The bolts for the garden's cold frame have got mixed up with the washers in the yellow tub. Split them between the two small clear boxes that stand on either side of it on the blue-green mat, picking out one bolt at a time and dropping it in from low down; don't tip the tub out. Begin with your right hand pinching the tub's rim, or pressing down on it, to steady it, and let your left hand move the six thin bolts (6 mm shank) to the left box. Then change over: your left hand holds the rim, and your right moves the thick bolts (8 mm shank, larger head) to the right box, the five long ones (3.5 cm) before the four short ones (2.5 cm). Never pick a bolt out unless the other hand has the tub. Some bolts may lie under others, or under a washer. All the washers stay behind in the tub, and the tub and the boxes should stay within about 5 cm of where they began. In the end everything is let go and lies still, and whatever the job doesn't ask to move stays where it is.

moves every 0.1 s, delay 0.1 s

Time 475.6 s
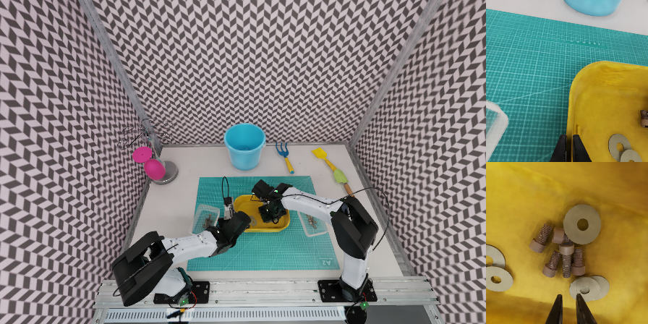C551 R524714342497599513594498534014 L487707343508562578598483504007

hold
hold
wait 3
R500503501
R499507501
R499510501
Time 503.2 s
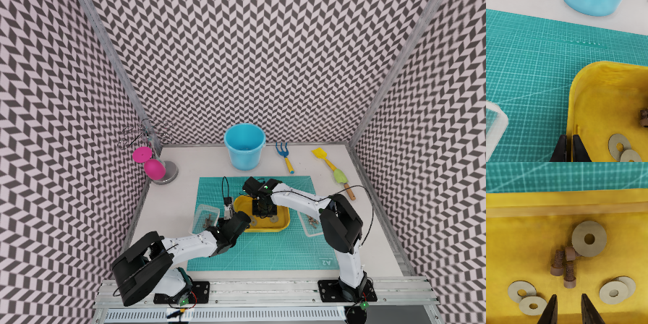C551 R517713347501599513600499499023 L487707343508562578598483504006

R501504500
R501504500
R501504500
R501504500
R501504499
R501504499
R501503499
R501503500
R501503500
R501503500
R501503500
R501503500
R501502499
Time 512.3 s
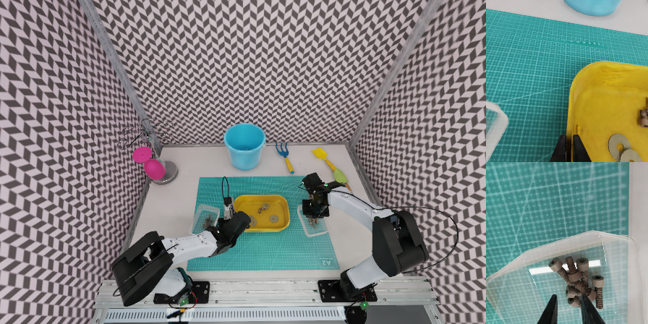C551 R570710345505599512599496490023 L487707343508562578598483504006

R470447500
R463467493498502500500
R463484491496503499500
R464494495496505498500
R463496500497506498500
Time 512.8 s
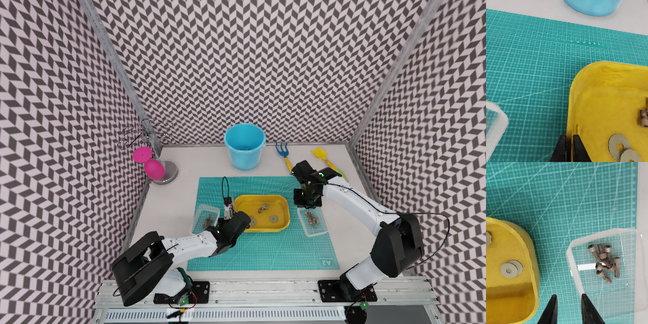C551 R556694348502599515600500492023 L487707343508562578598483504006

R462495502499506498500
R460494504500506499500
R460495504501506499500
R462495504501506499500
R461496504501506498500
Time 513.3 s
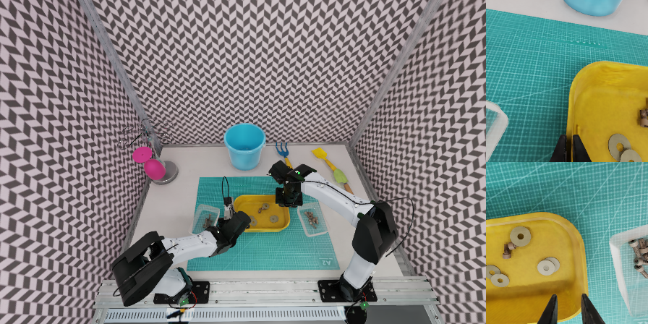C551 R539695349502599513599499490023 L487707343508562578598483504006

R461496504501506498500
R462496504501505498500
R465505503500505498500
R468514503500505498500
R472519502500505497500
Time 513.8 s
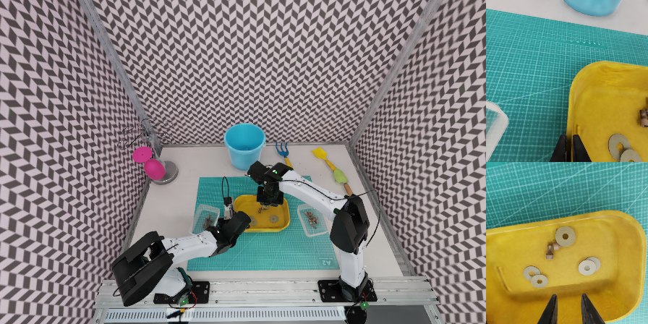C551 R521696351502599513599500487023 L487707343508562578598483504006

R482525501500504498500
R489524502502503499500
R495522503503503500500
R497521503502502499500
R496517504
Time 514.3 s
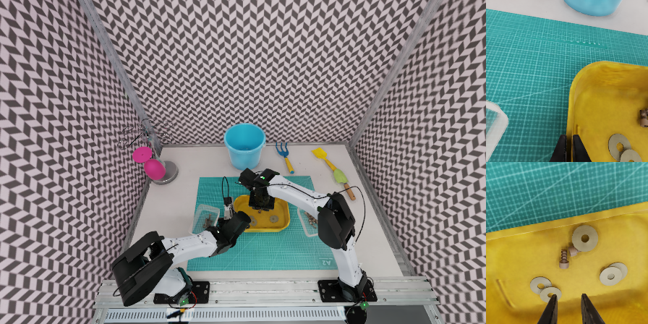C551 R516706350504599511599498484023 L487707343508562578598483504006

R497515504
R499514502
R500513500
R500513501
R500512501
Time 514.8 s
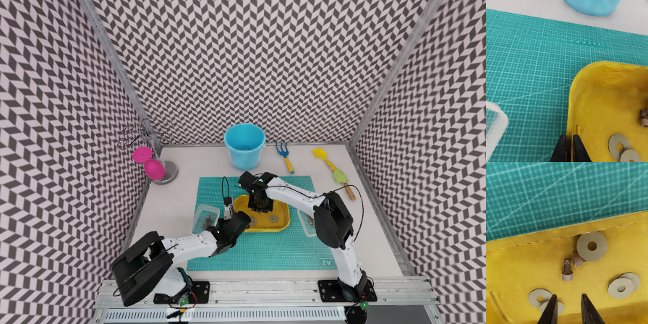C551 R515711351504599512599498484023 L487707343508562578598483504006

R500513501
R500511500
R500508500
R501506500
R501504500
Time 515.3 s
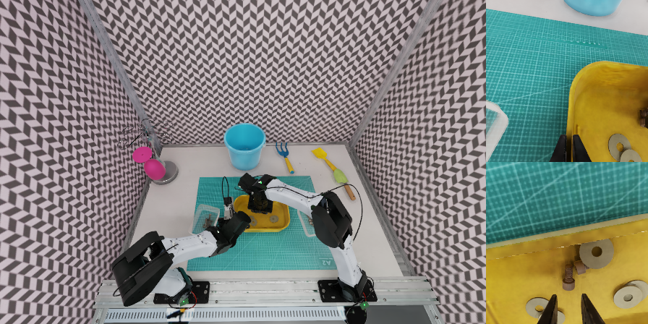C551 R514714351503599512599499483023 L487707343508562578598483504006

R501504500
R501503499
R501503499
R501503500
R501503499
R501503499
R501503499
R501503500
R501503499
R501503499
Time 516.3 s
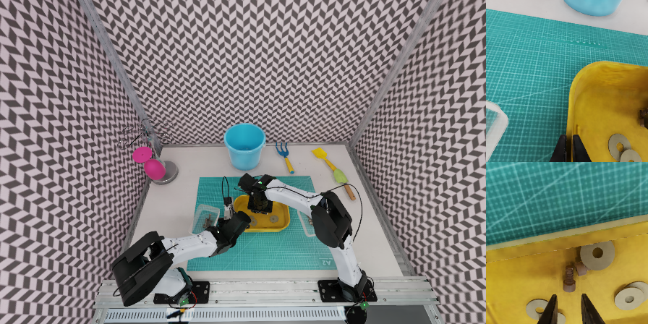C551 R514714351503599512599499483023 L487707343508562578598483504006

R501502499
R501502500
R501502499
R501502500
R501502499
R501502499
R501502499
R501502500
R501502499
R501505498
R500509497
R500512497
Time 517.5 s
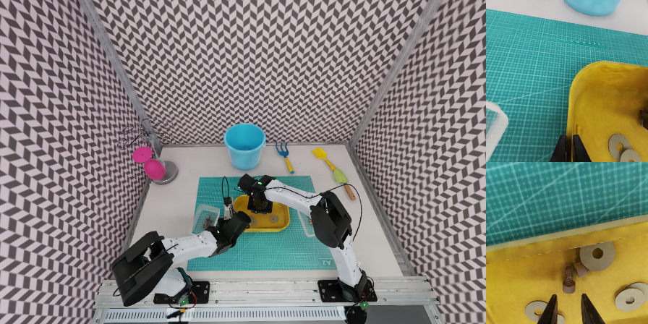C551 R515715351504599513599498483023 L487707343508562578598483504006

R500514499
R500514500
R500514501
R499511502
R499509502
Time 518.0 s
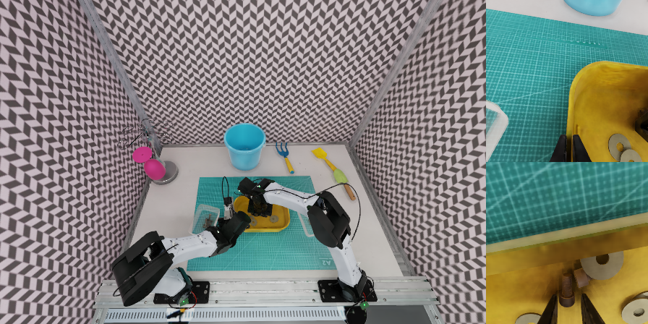C551 R515719350505599512599497483023 L487707343508562578598483504006

R499509502
R499510502
R499509502501501500495
R499509502501501500495
R500509502501501500492
R501509501501501499492
R502509501500501499493
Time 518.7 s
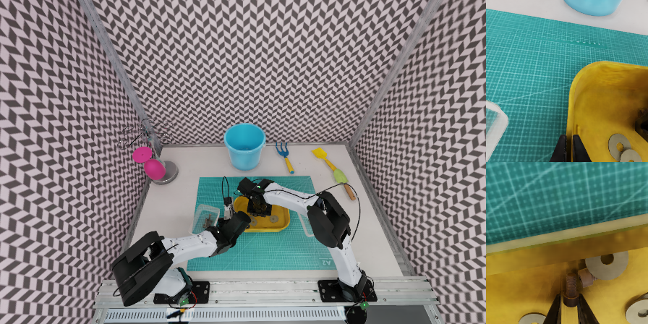C551 R514719350504599513599498483014 L487707343508562578598483504006

R504509501500501499495
R504509500500501499495
R504509501500501499495
R504496501500501498506
R504482500
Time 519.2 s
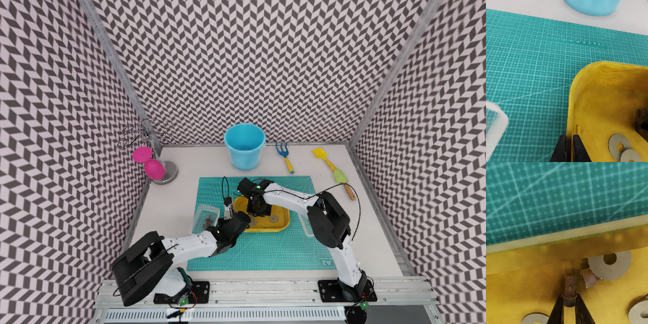C551 R513719350503599514599499483012 L487707343508562578598483504006

R504462500500506498500
R503442502500510499500
R513431499501514500500
R527431492500517499500
R544448485498517498500
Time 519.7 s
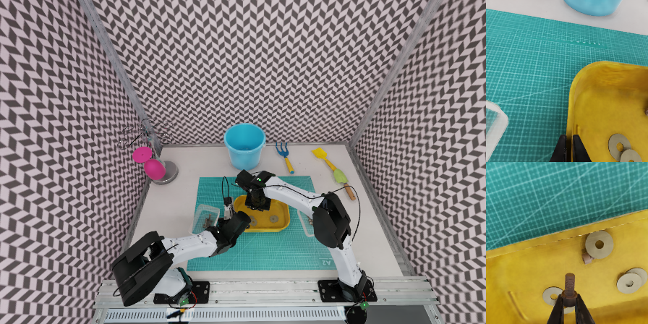C551 R513706352504599514597500475012 L487707343508562578598483504006

R551459484499516498500
R554471486500515499500
R554482486500514499500
R550487487501513499500
R547488489502513500500
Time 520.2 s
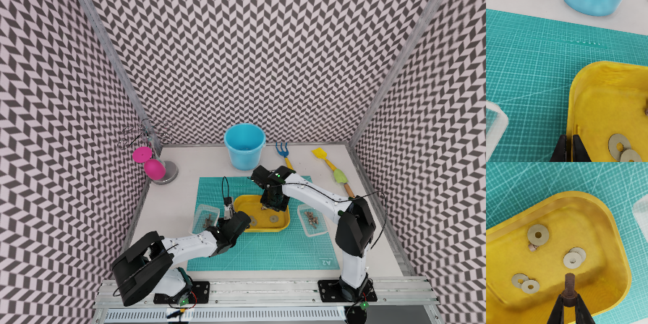C551 R531697345509599510591496459012 L487707343508562578598483504006

R545488491503513501500
R545487492504513502500
R545488493504513502500
R545489492504513502500
R544490492504512501500
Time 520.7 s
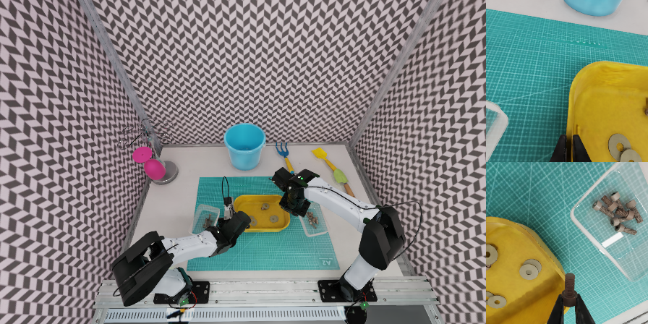C551 R550696340511599507583494444012 L487707343508562578598483504006

R544491491504512501500
R541500491504512501500
R540509492503512501500
R536515493503511501500
R523519498504509501500
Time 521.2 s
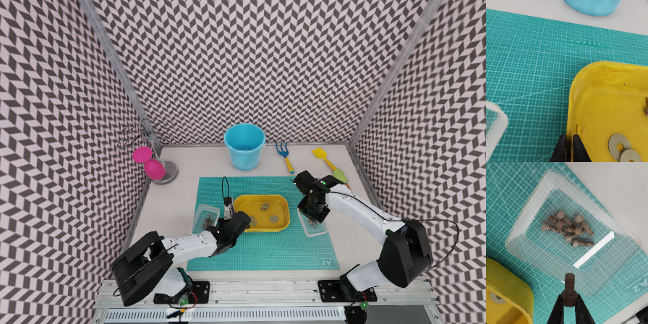C551 R568698336513599505572494431012 L487707343508562578598483504006

R511519502505507501500
R504518505505506501500
R503515507505506501500
R502511507504506501500
R502510506503504501500
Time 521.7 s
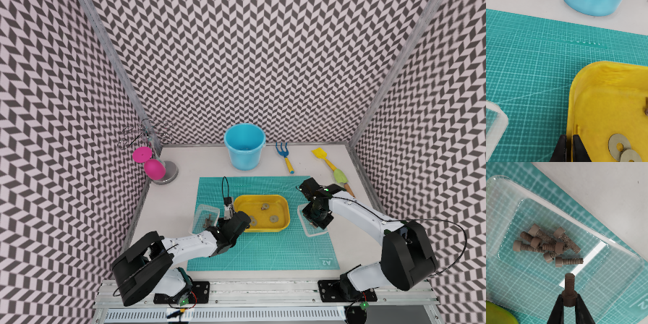C551 R572707334513599505567495426012 L487707343508562578598483504006

R503509505503503500500
R503508503502502500500
R503508502
R503507503
R503508502
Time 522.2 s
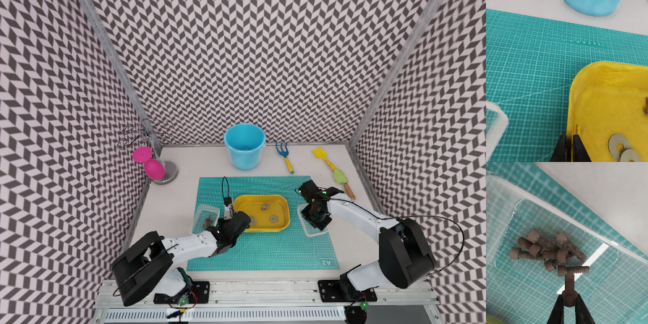C551 R572712335512599507566497425012 L487707343508562578598483504006

R503505502
R503502502
R503500502
R504499501
R504499501
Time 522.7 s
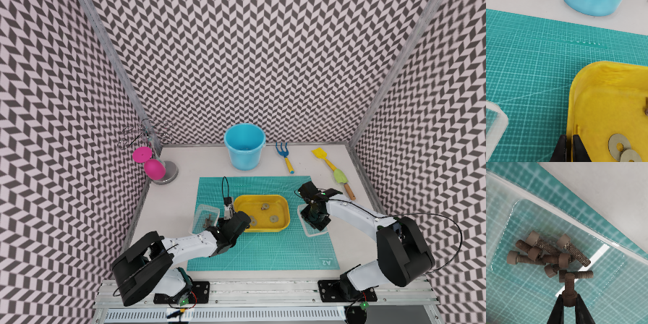C551 R572713335512599507566498425012 L487707343508562578598483504006

R504499500
R504499500
R504499500
R504499500
R504499500
R504499500
R503499500
R502499499
hold
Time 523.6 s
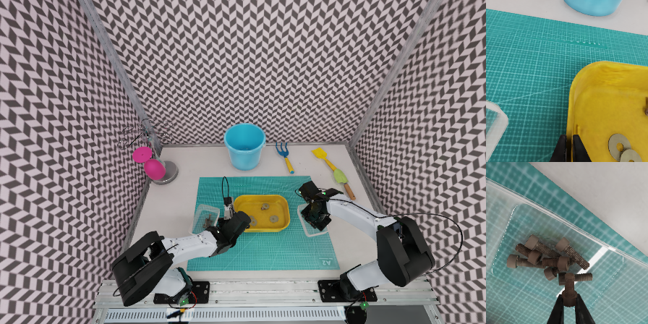C551 R572713336512599508565498424012 L487707343508562578598483504006

hold
hold
R500499500500500500516
R500499500500500500516
R500499500500500500511
hold
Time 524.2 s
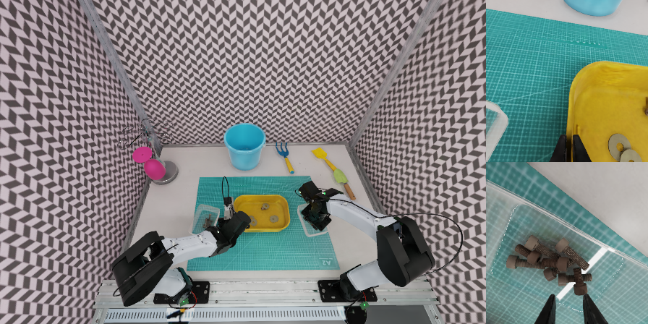C551 R573713336512599508564498424026 L487707343508562578598483504006

hold
hold
R500481501501501500500
R500463501
R490445505502503499500
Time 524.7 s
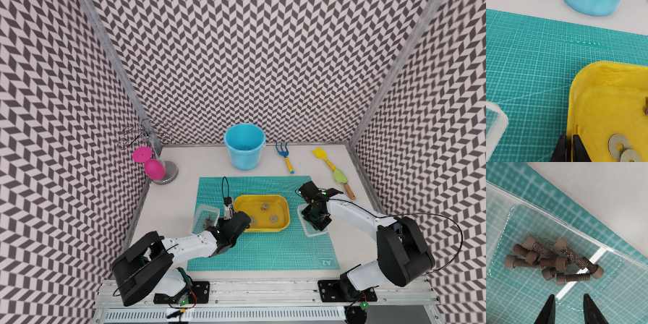C551 R573712335513599507564497423027 L487707343508562578598483504006

R481436508503504499500
R471453507501505498500
R465474503498504497500
R465492503496505495500
R464499506496506496500
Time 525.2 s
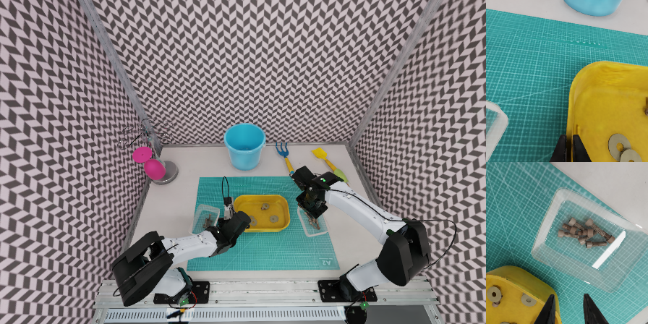C551 R562694341513598512561502421027 L487707343508562578598483504006

R462497510499506497500
R460497512501506498500
R459498512501505497500
R459499513500505497500
R460499513500505497500
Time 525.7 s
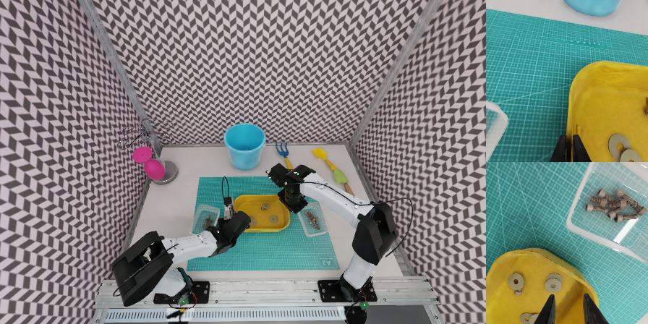C551 R546693346516598511557500418027 L487707343508562578598483504006

R460499512500505497500
R461500509500505496500
R461501508499505496500
R464510507499505495500
R468519506498505495500
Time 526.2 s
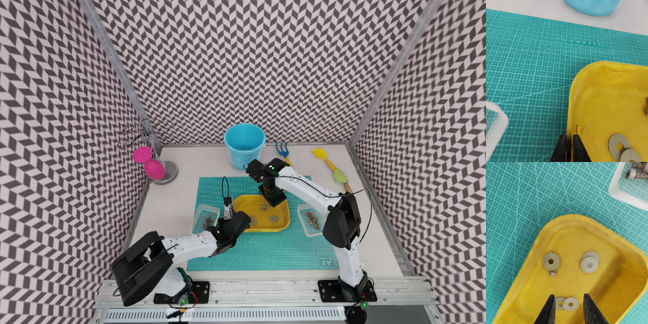C551 R528693354517598512553502415027 L487707343508562578598483504006

R473524504498504495500
R482529500498503495500
R490530497499502496500
R495528496499501497500
R495527498
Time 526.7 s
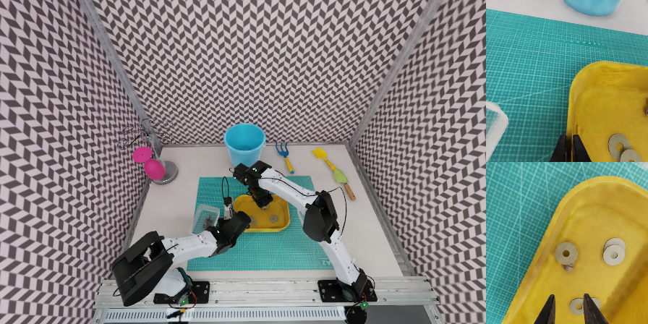C551 R520703356522597510548498412027 L487707343508562578598483504006

R494523500
R494522499
R495521498
R496520498
R496519498
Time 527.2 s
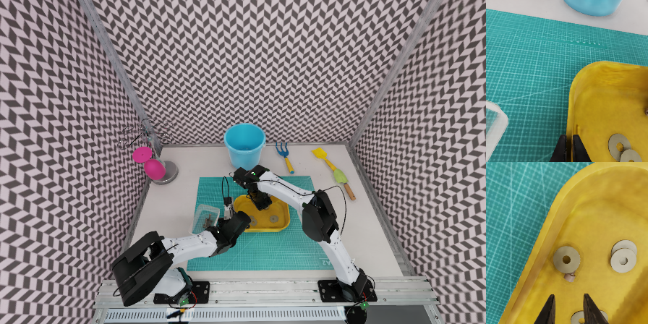C551 R520708356522597510547498412027 L487707343508562578598483504006

R496518497
R497518497
R497518497
R497515497
R497512496
